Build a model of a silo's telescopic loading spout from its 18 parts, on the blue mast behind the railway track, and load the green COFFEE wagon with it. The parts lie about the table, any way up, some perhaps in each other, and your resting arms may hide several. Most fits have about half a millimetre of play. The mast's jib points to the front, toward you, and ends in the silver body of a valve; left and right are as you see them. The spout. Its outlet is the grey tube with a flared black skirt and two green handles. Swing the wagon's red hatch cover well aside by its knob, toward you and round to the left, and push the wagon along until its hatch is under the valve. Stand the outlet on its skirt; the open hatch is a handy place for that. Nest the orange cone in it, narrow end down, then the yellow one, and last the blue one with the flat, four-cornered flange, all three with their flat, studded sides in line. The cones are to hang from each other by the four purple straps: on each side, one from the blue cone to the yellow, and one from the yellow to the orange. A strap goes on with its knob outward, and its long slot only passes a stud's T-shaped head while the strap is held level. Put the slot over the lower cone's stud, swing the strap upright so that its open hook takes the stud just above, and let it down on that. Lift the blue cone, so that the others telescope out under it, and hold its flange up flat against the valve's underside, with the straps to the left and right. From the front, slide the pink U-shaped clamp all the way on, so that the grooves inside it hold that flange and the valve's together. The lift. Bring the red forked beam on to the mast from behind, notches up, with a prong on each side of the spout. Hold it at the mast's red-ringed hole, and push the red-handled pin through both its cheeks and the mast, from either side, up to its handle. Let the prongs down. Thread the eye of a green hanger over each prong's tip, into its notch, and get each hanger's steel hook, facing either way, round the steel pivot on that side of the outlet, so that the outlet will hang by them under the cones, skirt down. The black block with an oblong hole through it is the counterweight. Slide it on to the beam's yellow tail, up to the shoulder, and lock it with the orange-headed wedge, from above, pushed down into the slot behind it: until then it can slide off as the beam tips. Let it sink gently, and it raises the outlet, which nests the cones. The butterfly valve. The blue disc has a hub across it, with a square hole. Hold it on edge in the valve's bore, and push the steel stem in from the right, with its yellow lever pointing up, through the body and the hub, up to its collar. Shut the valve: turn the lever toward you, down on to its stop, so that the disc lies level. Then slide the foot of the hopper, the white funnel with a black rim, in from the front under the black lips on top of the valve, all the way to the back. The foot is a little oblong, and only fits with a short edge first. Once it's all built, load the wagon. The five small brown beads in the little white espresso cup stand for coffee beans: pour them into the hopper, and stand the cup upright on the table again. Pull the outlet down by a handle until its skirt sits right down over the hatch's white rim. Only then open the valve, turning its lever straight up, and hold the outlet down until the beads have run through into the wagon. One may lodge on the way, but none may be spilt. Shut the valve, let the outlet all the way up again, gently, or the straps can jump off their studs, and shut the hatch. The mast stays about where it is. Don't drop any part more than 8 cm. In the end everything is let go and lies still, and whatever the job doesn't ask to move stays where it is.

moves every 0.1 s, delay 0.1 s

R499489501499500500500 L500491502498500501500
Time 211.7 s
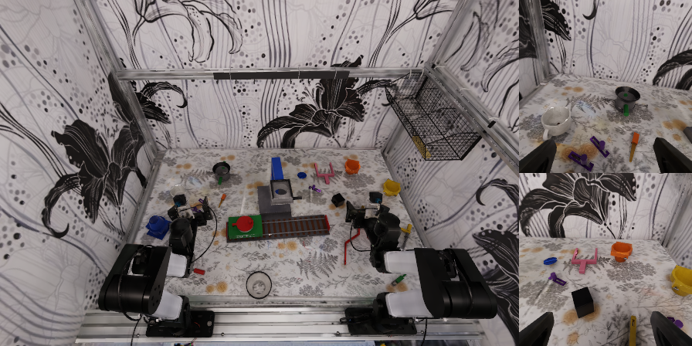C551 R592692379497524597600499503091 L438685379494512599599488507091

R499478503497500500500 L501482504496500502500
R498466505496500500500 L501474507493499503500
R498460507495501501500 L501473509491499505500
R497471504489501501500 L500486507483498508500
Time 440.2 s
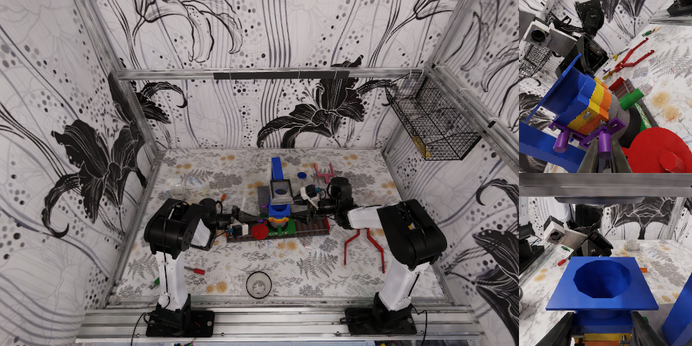C551 R522686368401513499499501600053 L500693362599508508500571430011

R501510499496501498490 L501501493
R501510498496501498490 L501501494
R501510499496501498490 L501500496
R501510498496501498490 L501499498
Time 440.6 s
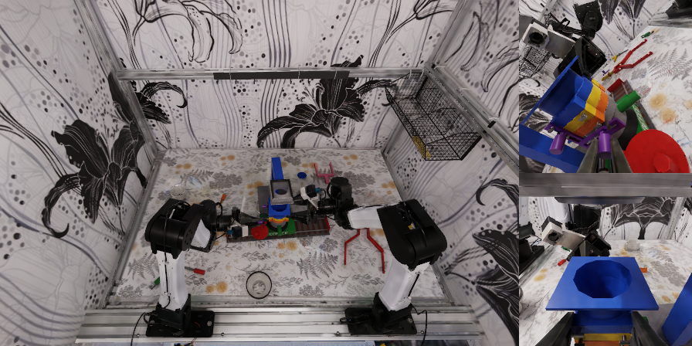C551 R522686368401513499499501600053 L500694361599507508500571429011

R501510499496501498490
R501510498496501498490
R501510498496501498490
R501510499496501498490
R501510499496501498490
R501510499496501498490 L501500499
R501510499496501498490 L503500498
R501510499496501498490 L504499497
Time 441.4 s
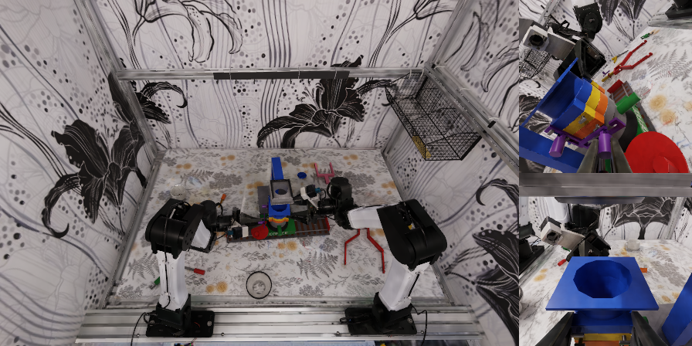C551 R522686368401513499499501600053 L501693360600507507500571430011

R501510499496501498490 L505498498
R501510499496501498490 L503498501
R501510499496501498490 L502497503
R501510499496501498490 L502497504
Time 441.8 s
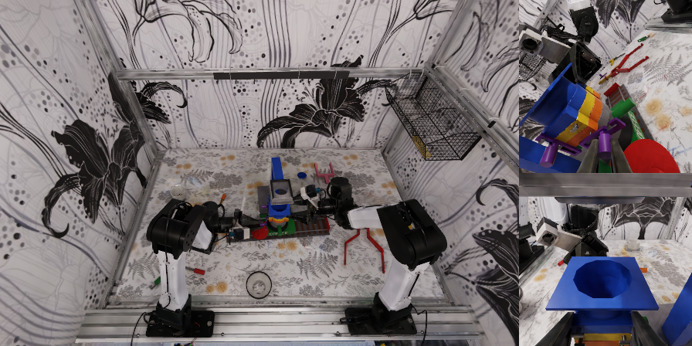C551 R522686368401513499499501600053 L502694359600507505499570429011

R501510499496501498490 L502497504
R501510498496501498490 L502497504
R501510499496501498490 L503497504
R501510499496501498490 L503497504
R501510499496501498490 L503498503
R501510499496501498490 L503498503
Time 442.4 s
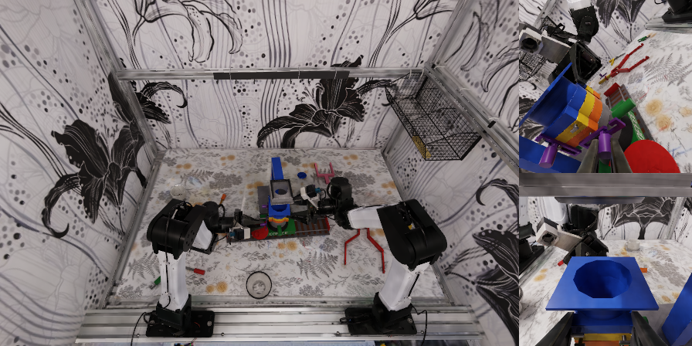C551 R522686368401513499499501600053 L502694359600507505499570429011

R501510499496501498490 L503498503
R501510499496501498490 L503499503
R501510499496501498490 L503499503
R501510499496501498490 L503500502
R501510499496501498490 L503500502
R501510499496501498490 L502502501
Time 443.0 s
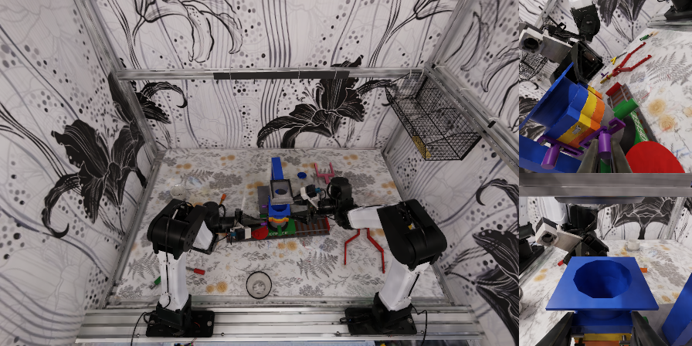C551 R522686368401513499499501600053 L503693359600507506500571430011

R501510499496501498490 L498502503
R501510499496501498490 L498501503
R501510498496501498490 L499500503
R501510498496501498490 L499500503
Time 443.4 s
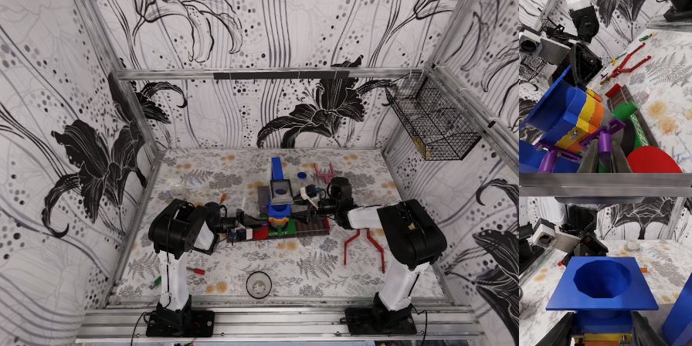C551 R522686368401513499499501600053 L504693359600507506500571430011

R501510499496501498490 L499500502
R501510499496501498490 L499500502
R501510498496501498490 L499500502
R501510499496501498490 L499500502
R501510498496501498490
R501510498496501498490
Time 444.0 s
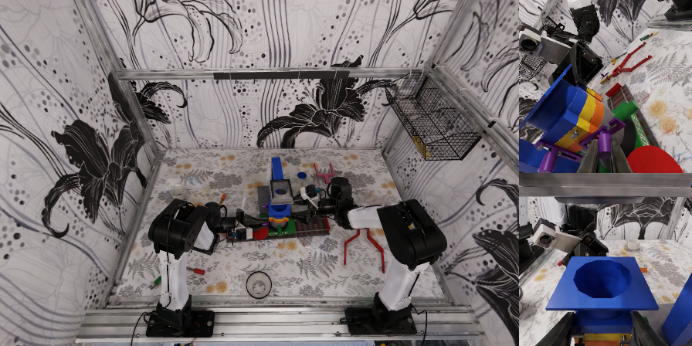C551 R522686368401513499499501600053 L504693359600507507500571430011

R501510498496501498490
R501510499496501498490
R501510498496501498490
R501510498496501498490
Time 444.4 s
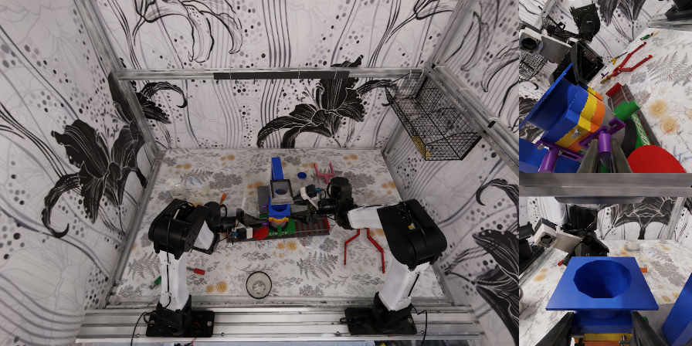C551 R522686368401513499499501600053 L504693359600507507500571430011

R501510499496501498490
R501510499496501498490
R501510498496501498490
R501510499496501498490 L500500500500500499490
R501510499496501498490 L499500500500500498490
R501510499496501498490
R501510499496501498490 L499500499500500497490
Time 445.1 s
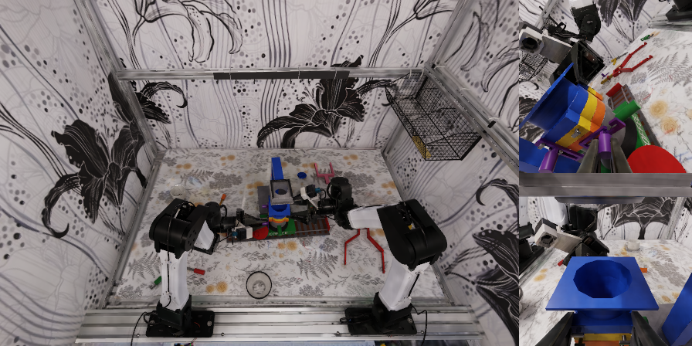C551 R522686368401513499499501600053 L504693359600506507500571430011

R501510499496501498490 L499500499500500497490
R501510499496501498490 L499499499494500497490
R501510499496501498490 L499498499487500497490
R501510499496501498490 L499497499481500497490
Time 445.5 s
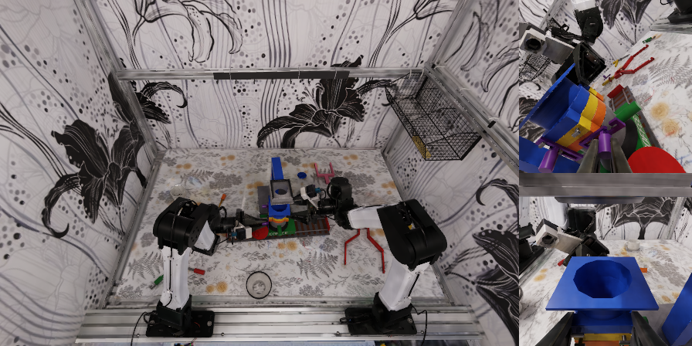C551 R522686368401513499499501600053 L504693360600503507502569428011

R501510499496501498490 L499497499478500497490
R501510499496501498490 L499497500477500498490
R501510499496501498490 L499497500477500498490
R501510498496501498490 L499497500476500498490
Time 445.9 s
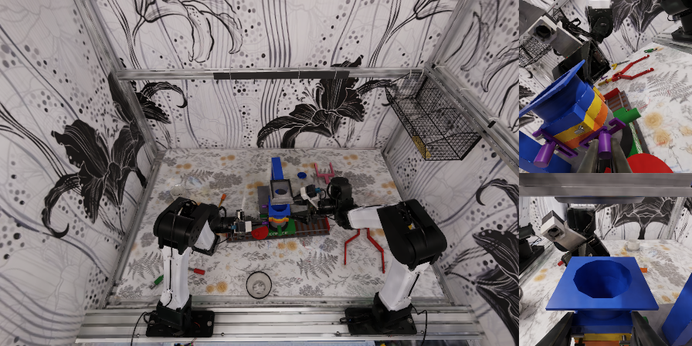C551 R522686368401513499499501600053 L504693360600503507504553415011

R501510498496501498490 L499497500476500499490
R501510499496501498490 L499497499477501500490
R501510499496501498490 L499497499478501501490
R501510499496501498490 L499497499479501501490
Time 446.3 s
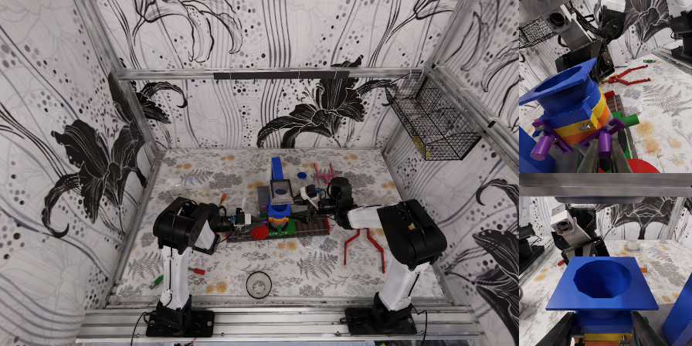C551 R522686368401513499499501600053 L504692360600503506505534406011

R501510499496501498490 L499497499481501502490
R501510499496501498490 L499497498483502502490
R501510499496501498490 L499497498485502502490
R501510499496501498490 L499497498486502502490
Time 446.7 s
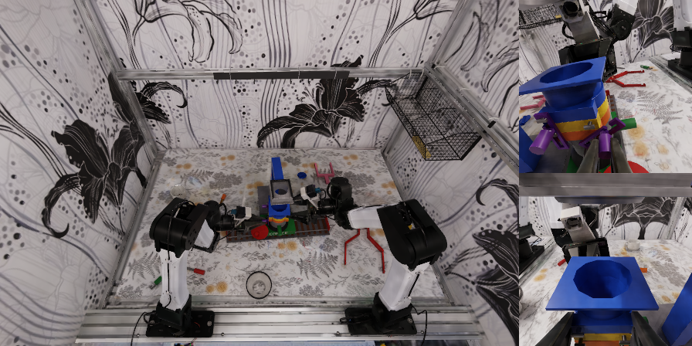C551 R522686368401513499499501600053 L504692361600505506505517401011

R501510498496501498490 L499497498487502502490
R501510499496501498490 L499497498488502502490
R501510499496501498490 L499497498488503502490
R501510499496501498490 L499497498489503502490
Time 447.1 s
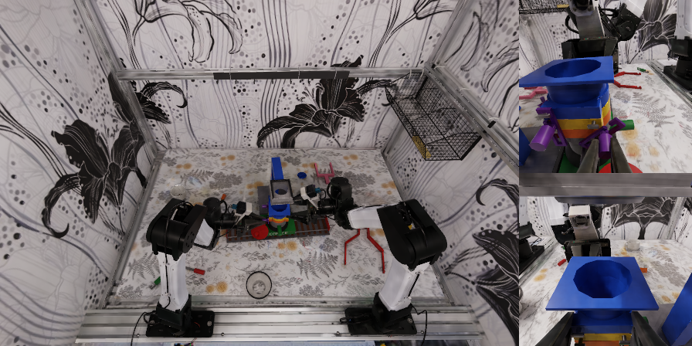C551 R522686368401513499499501600053 L504692361600507504504504400011

R501510499496501498490 L500497498489503502490
R501510499496501498490 L500497498488502502490
R501510498496501498490 L500497498487502501490
R501510498496501498490 L499497499484502501490
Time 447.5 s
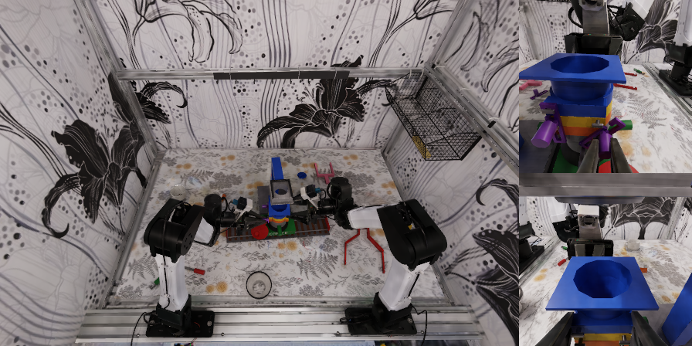C551 R522686368401513499499501600053 L504692362600509502503493400011

R501510499496501498490 L499497499482501500490
R501510499496501498490 L500497498486501500490
R501510499496501498490 L500497498491501500490
R501510499496501498490 L500497498496501500490
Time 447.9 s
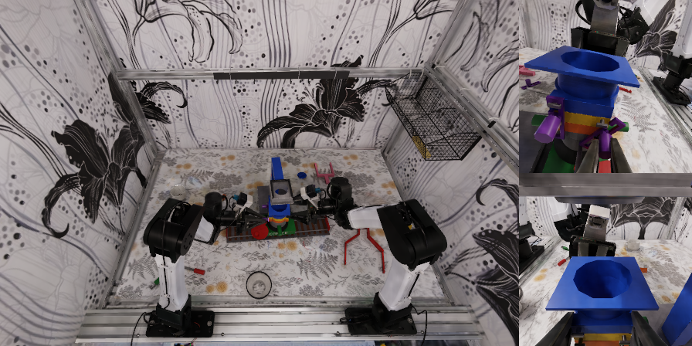C551 R522686368401513499499501600053 L504692362600510500502478402011

R501510499496501498490 L499497498
R501510499496501498490 L499497498
R501510498496501498490 L500497498
R501510499496501498490 L500498498
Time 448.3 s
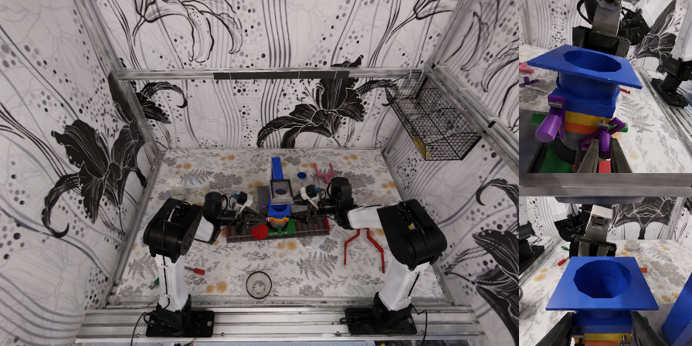C551 R522686368401513499499501600053 L504692362600510500502476403011

R501510499496501498490 L500498498
R501510499496501498490 L499498498
R501510499496501498490 L500498498
R501510499496501498490 L500498498
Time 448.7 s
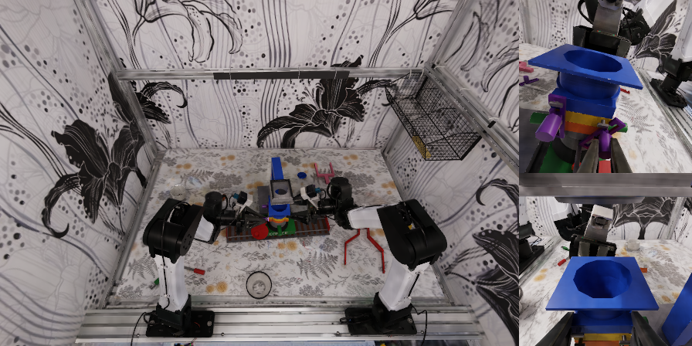C551 R522686368401513499499501600053 L504692362599510500503475403011

R501510499496501498490 L500498498
R501510498496501498490 L500498498
R501510499496501498490 L500498498500501500490
R501510499496501498490 L500497499499501500490
R501510499496501498490 L499497500498502500490
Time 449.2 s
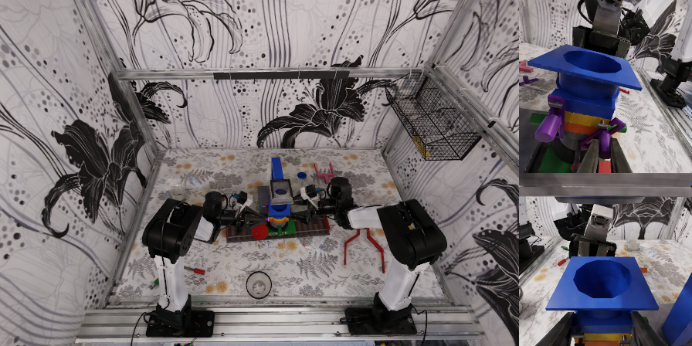C551 R522686368401513499499501600053 L504692362599510500502474403011

R501510499496501498490 L500498500497502500490
R501510498496501498490 L500498501497502500490
R501510499496501498490
R501510499496501498490
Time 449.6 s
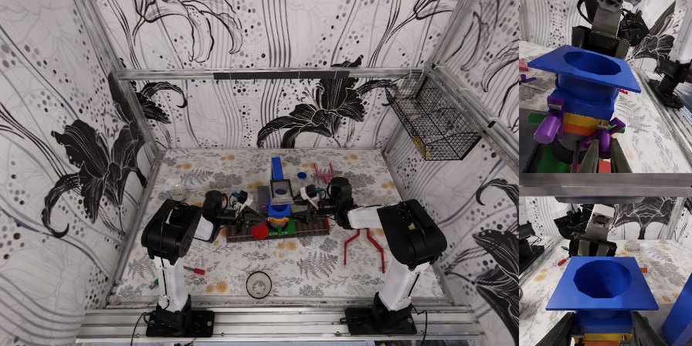C551 R522686368401513499499501600053 L504692362599511499502472404011

R501510499496501498490
R501510499496501498490
R501510499496501498490
R501510499496501498490
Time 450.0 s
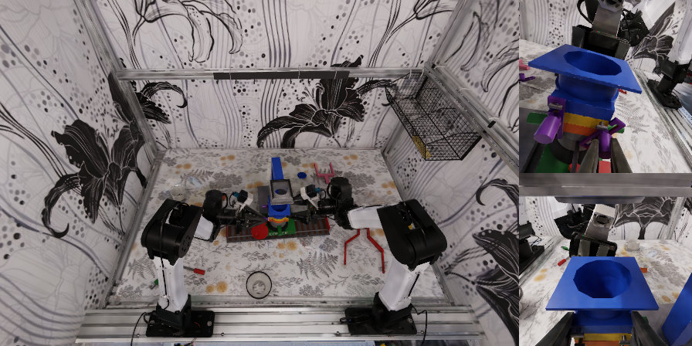C551 R522686368401513499499501600053 L504692362599511498501471404011

R501510499496501498490
R501510499496501498490
R501510499496501498490
R501510499496501498490
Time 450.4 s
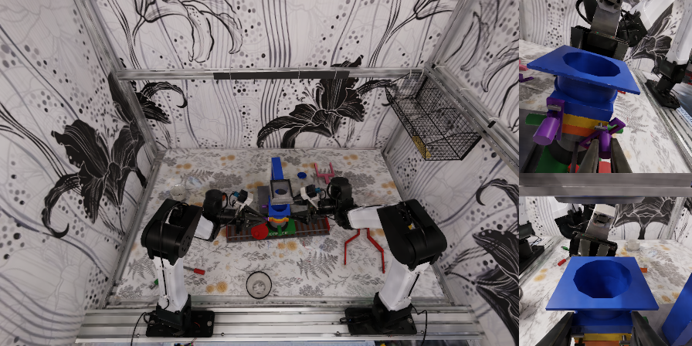C551 R522686368401513499499501600053 L504691362599510497500471404011

R501510499496501498490
R501510499496501498490
R501510499496501498490
R501510499496501498490
R501510499496501498490 L500500501499499500490
R501510499496501498490 L500500501496499500490
R501510498496501498490 L500500502494499500490
R501510499496501498490 L500500502493499500490
R501510499496501498490 L500500502493499500490
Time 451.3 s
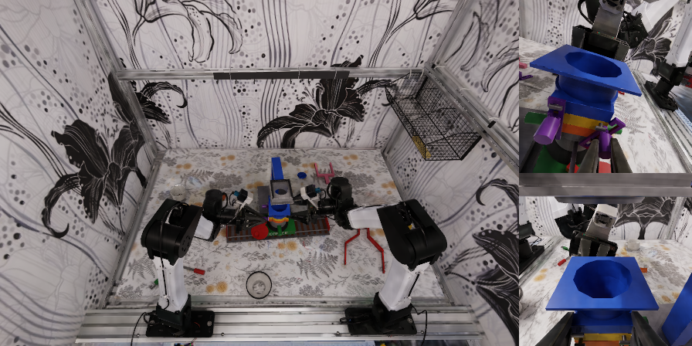C551 R522686368401513499499501600053 L504691362599510497500467406011

R501510499496501498490 L500501502493499501490
R501510499496501498490 L499501503493500500490
R501510499496501498490 L499501503492500500490
R501510498496501498490 L500502503493499500490
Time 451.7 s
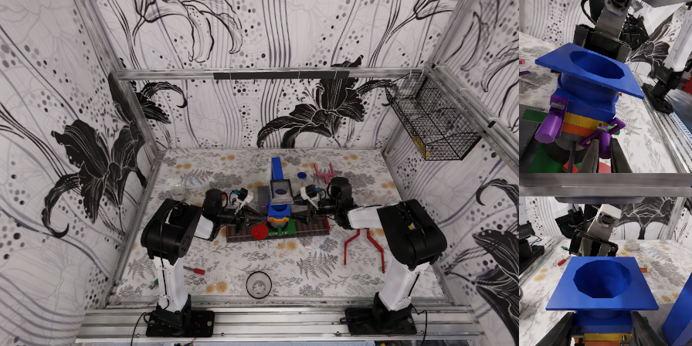C551 R522686368401513499500501600053 L504691362599510496500461408011

R501510498496501498490 L500502503494499500490
R501510498496501498490 L500503503495499500490
R501510498496501498490 L500503503495500500490
R501510498496501498490 L500503503496500500490
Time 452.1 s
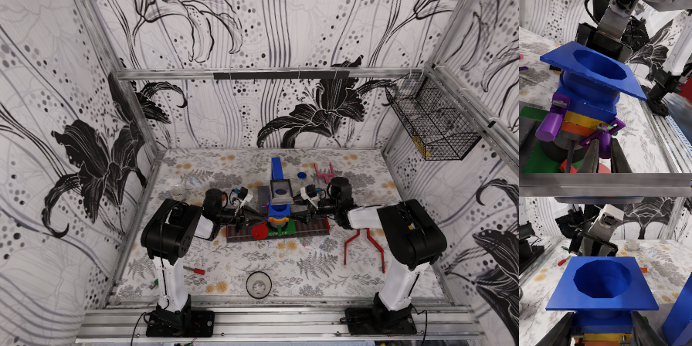C551 R522686368401513499500501600053 L504691362599510496501456410011

R501510498496501498490 L500504503496500500490
R501510498496501498490 L500504503496499501490
R501510498496501498490 L500505503495499501490
R501510498496501498490 L500505503495499501490
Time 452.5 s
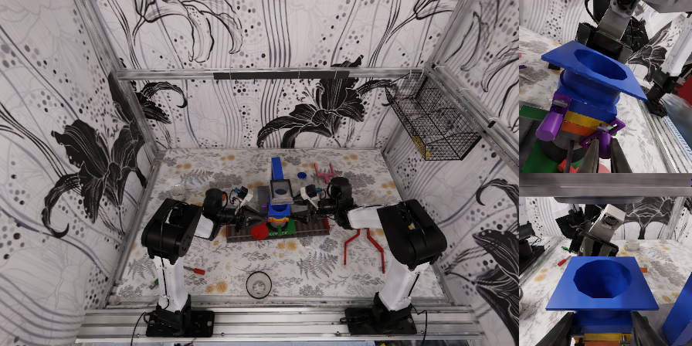C551 R522686368401513499500501600053 L504691362599510495500455411011

R501510498496501498490 L500505503494499501490
R501510498496501498490 L500506503494498501490
R501510498497500498490 L500506503494498501490
R501510498497500498490 L500506503494498501490
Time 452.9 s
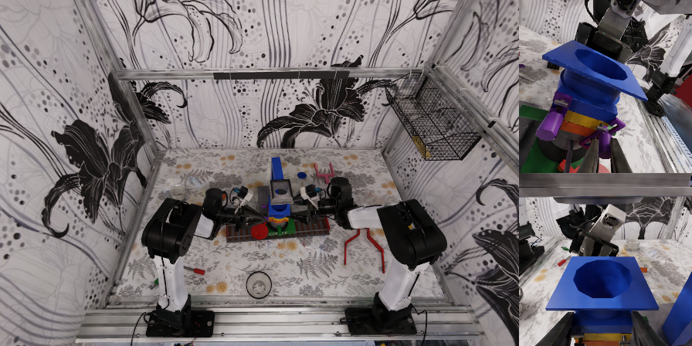C551 R522686368401513500500501600053 L504691362599509494499454411011

R501510498496500498490 L500506503494498501490
R501510498496500498490 L500506503495498501490
R501510498496500498490 L500506503495498501490
R501510498497501498490 L500506502495498502490
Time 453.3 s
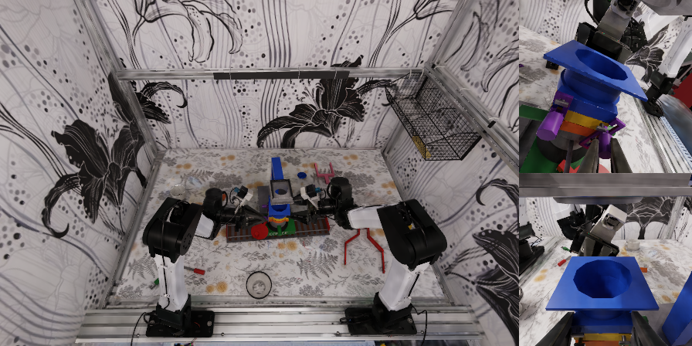C551 R522686368401513500500501600053 L504691362599509493498453412011

R501510498496500498490 L500506502496498502490
R501510498496500498490 L500506502496498502490
R501510498497500498490 L500505502497498501490
R501510498497500498490 L500505502497498501490
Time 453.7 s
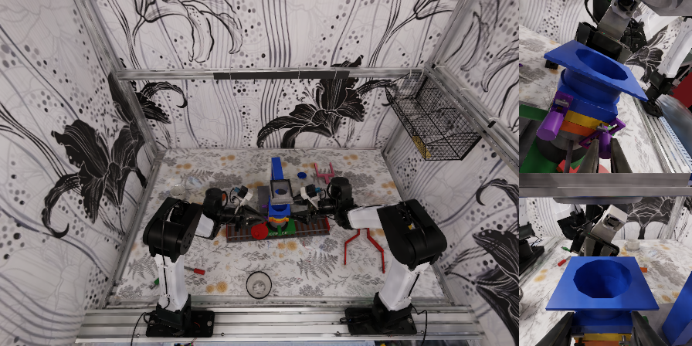C551 R522686368401513500500501600053 L504691362599508493498452412011

R501510498497500498490 L500505502497498501490
R501510498497500498490 L500505501497498501490
R501510498497500498490 L500505502498498501490
R501510498497500498490 L500504501498498501490
R501510498497500498490 L500504501498498501490
R501510498497500498490 L500504501498498501490
R501510498497500498490 L500504501498498501490
R501510498497500498490 L500504501498498501490
R501510498497500498490 L500505502497497501490
R501510498497500498490 L500505502497497502490
R501510498497500498490 L500505502496496502490
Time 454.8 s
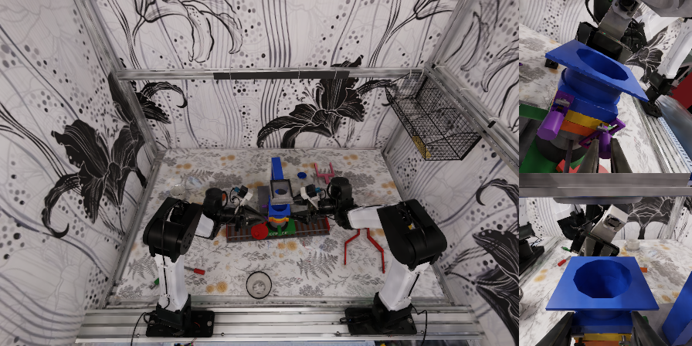C551 R522686368401513500500501600053 L504691362599508493498451413011

R501510498497500498490 L500506502495496502490
R501510498496500498490 L500506502495496502490
R501510498497500498490 L500506502494495502490
R501510498497500498490 L500507502493495503490
R501510498497500498490 L500507503493494503490
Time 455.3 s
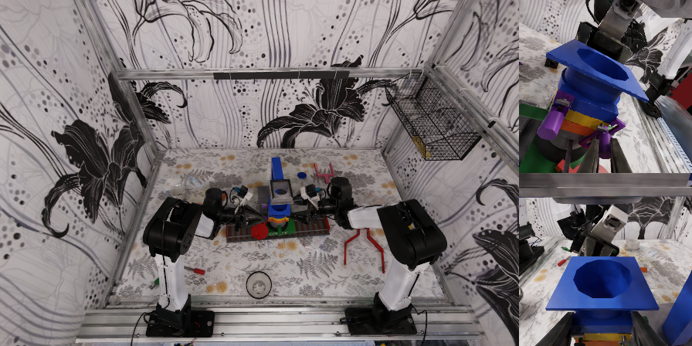C551 R522686368401513500500501600053 L504691362599508493498450413011

R501510498497500498490 L499507503493494503490
R501510498497500498490 L499507503493494503490
R501510498497500498490 L499507503494494503490
R500510498497500498490 L500507502494494503490
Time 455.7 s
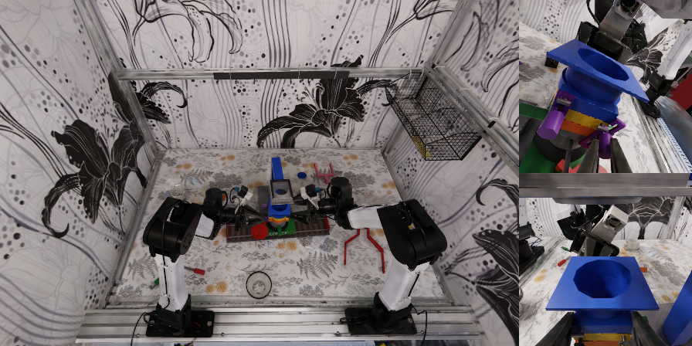C551 R522686368401513500500501600053 L504691362599508493498450414011

R501510498497500498490 L499507503494495503490
R501510498497500498490 L499507503494495503490
R501510498497500498490 L499507503495495503490
R501510498497500498490 L499507503495495502490
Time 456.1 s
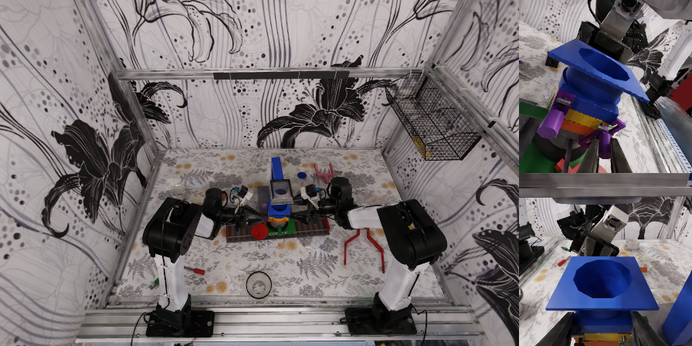C551 R522686368401513500500501600053 L504691362599509493499449414011

R501510498497500498490 L499507503495495502490
R500510498497500498490 L499507503495495502490
R501510498497500498490 L499507503496495502490
R501510498497500498490 L499507503496496502490
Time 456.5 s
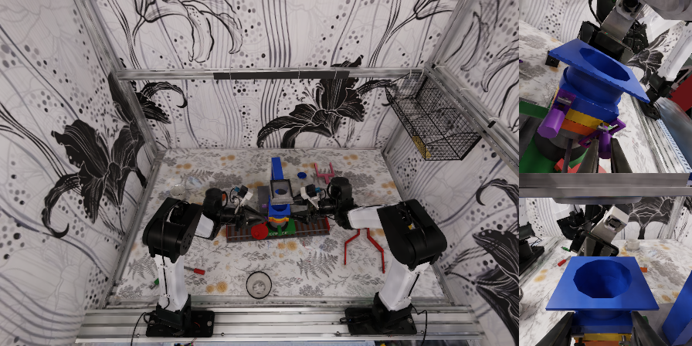C551 R522686368401513500500501600053 L504691362599509494499448414011

R501510498497500498490 L499507503496496502490
R500510498497500498490 L500507503496496502490
R501510498497500498490 L500507502496496502490
R501510498497500498490 L499507503495496502490
R500510498497500498490 L499507503494496503490
R500510498497500498490 L499507503493496503490
R501510498497500498490 L500507503493496503490
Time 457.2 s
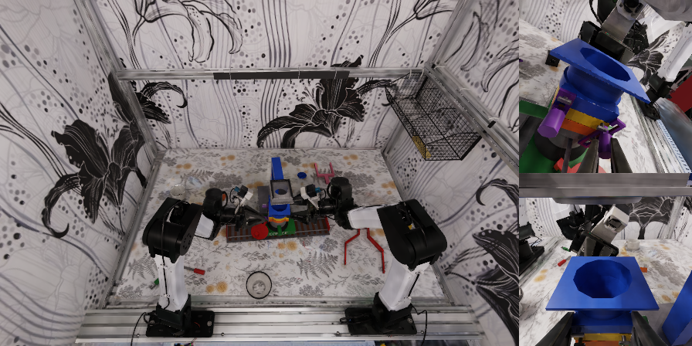C551 R522686368401513500500501600053 L504691362599509494499447415011

R501510498497500498490 L500507503492496503490
R501510498497500498490 L500507503492497503490
R501510498497500498490 L499507504492496503490
R501510498497500498490 L499507504492497503490
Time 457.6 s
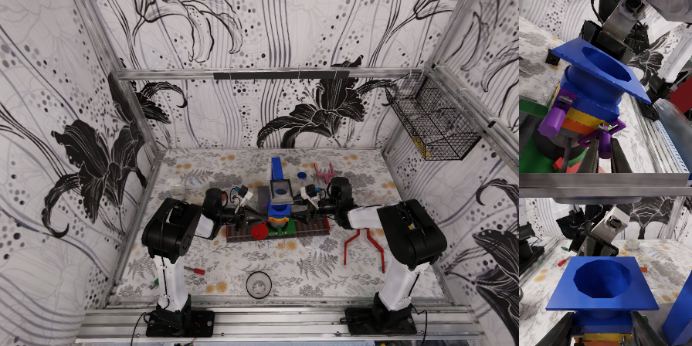C551 R522686368401513500500502600053 L504691362599509494500446416011

R501510498497500498490 L500507504493497502490
R501510498497500498490 L500507503494497502490
R500510498497500498490 L500507503494497502490
R500510498497500498490 L500507503494497502490
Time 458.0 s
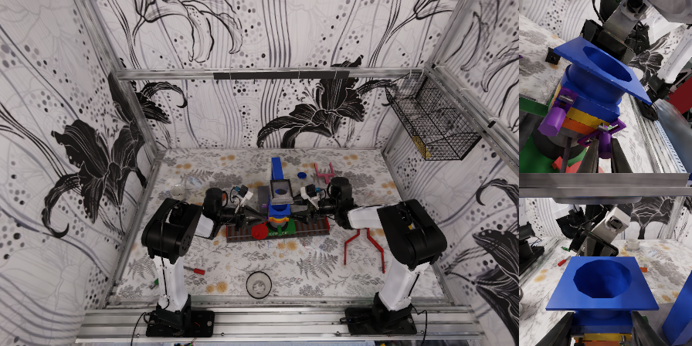C551 R522686368401513500500502600053 L504691362599509494500445417011

R501510498497500498490 L500507503495497502490
R501510498497500498490 L500507504495497502490
R501510498497500498490 L500507504495497502490
R500510498497500498490 L500507504495497502490
R500510498497500498490 L500507503495497502490
R501510498497500498490 L500507504495497502490
R501510498497500498490 L500507504495497502490
R500510498497500498490 L500507504495497502490
R500510498497500498490 L500507504496497502490
R500510498497500498490 L500506503498497502490
R501510498497500498490 L500506503501497503490
R501510498497500498490 L500506502503497503490
R500510498497500498490 L500505502505497503490
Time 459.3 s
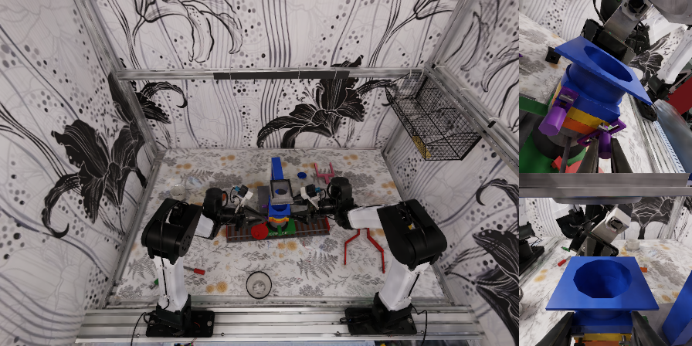C551 R522686368401513500500501600053 L504691362599510494500444417011

R500510498497500498490 L500505502508498503490
R500510498497500498490 L500505502510498502490
R500510498496501498490 L499504502511498502490
R501510498496501498490 L500504502513498502490
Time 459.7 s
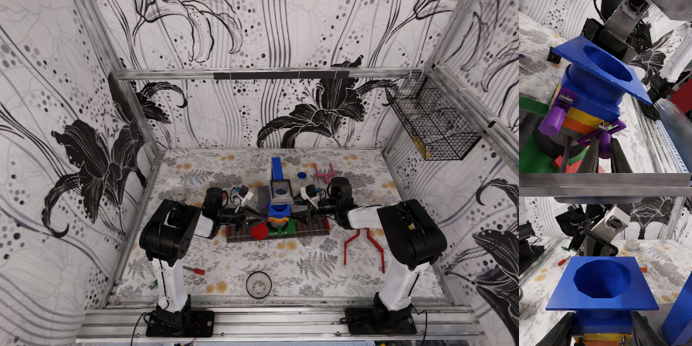C551 R522686368401513500500501600053 L504691362599511495502446416011

R500510498496501498490 L500503501514499502490
R500510498496501498490 L500503501516499502490
R500510498496501498490 L499502501515499502490
R501510499496501498490 L500498499515501500490
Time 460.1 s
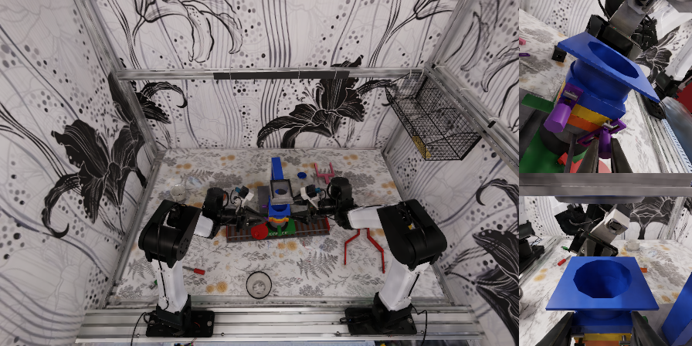C551 R522686368401513499500500600053 L504692362599514497505448415011

R501510499496501498490 L500497500513501500490
R501510499496501498490 L500497499512501499490
R501510499496501498490 L500497500512501499490
R501510499496501498490 L500497500512501499490
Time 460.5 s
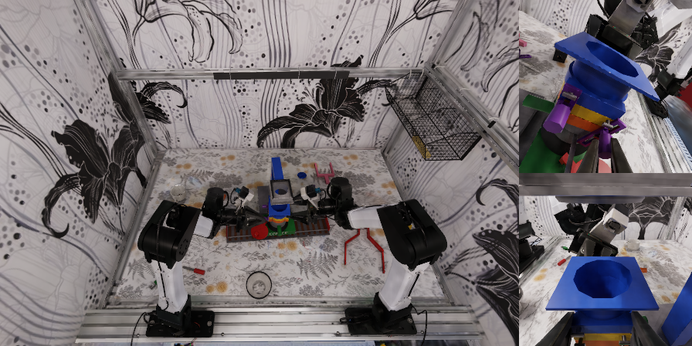C551 R522686368401513499500500600053 L504692362599515497505450414011

R501510499496501498490 L500497499511501499490
R501510499496501498490 L500497499510501499490
R501510499496501498490 L500497500510501499490
R501510499496501498490 L499497500510501499490
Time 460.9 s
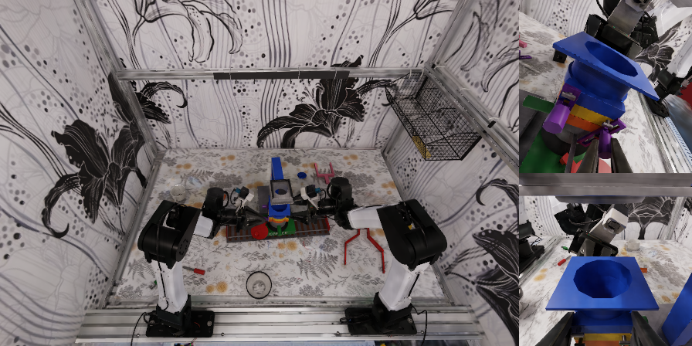C551 R522686368401513499499500600053 L504692362599515498505451413011

R501510499496501498490 L500497500510501499490
R501510499496501498490 L500497499509501499490
R501510499496501498490 L500497499509501499490
R501510499496501498490 L500497499509501499490
R501510499496501498490 L500497499509501499490
R501510499496501498490 L500496499510501499490
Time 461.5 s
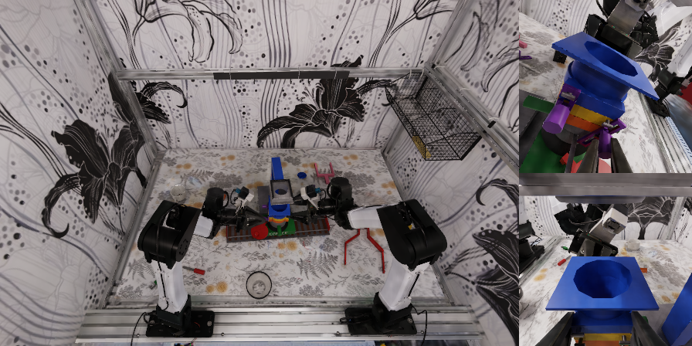C551 R522686368401513499499500600053 L504692362599515498505451413011

R501510499496501498490 L500495499510501499490
R501510499496501498490 L500495499509502499490
R501510499496501498490 L500495499509502499490
R501510499496501498490 L500495499508502499490
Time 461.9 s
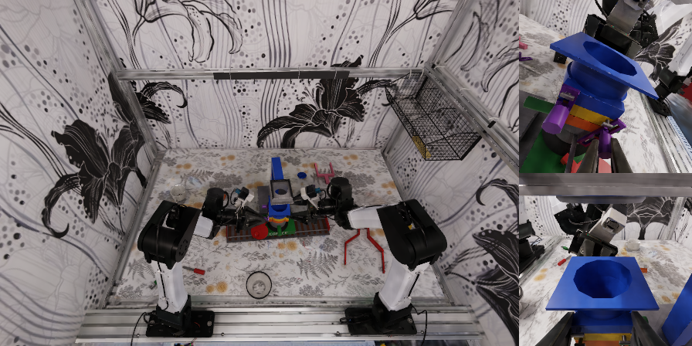C551 R522686368401513499499500600053 L504693362599515498505453412011

R501510499496501498490 L500495499508502499490
R501510499495501498490 L500495499507502499490
R501510499495501498490 L500495499507502499490
R501510499495501498490 L501495499505502499490
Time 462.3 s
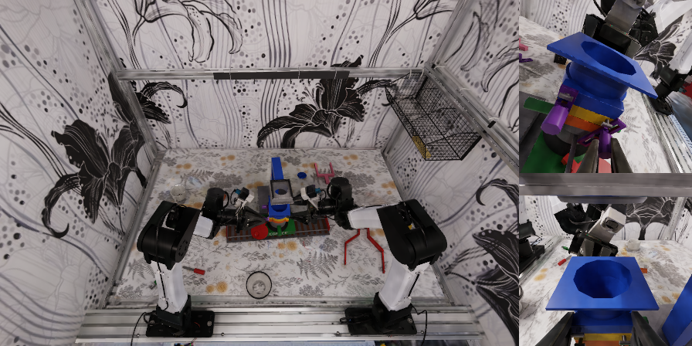C551 R522686368401513499499500600053 L504693362599515498505455411011

R501510499495501498490 L501495499504502498490
R501510499495501498490 L501495500503501498490
R501510499495501498490 L500495500503501498490
R501510499495501498490 L501495500502501498490
